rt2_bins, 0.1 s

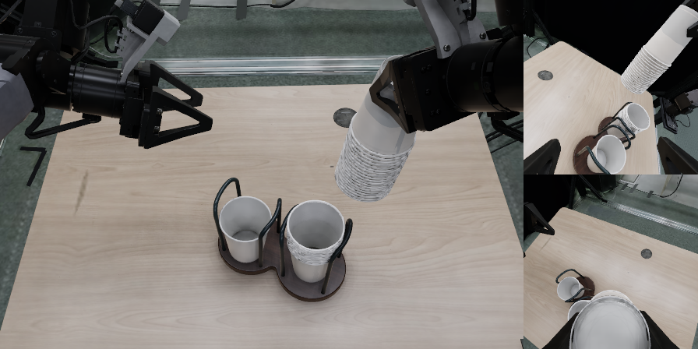R 366 -133 346, 61 40 -69, 47 -88 -9, 51. L 417 94 257, 7 -93 -35, -85 -24 46, 91. Camera 5 -3 718, 56 3 -83, 1 -100 -3

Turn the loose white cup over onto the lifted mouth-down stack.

0 129 130 130 130 127 129 126 126 125 118 151 103 102 0
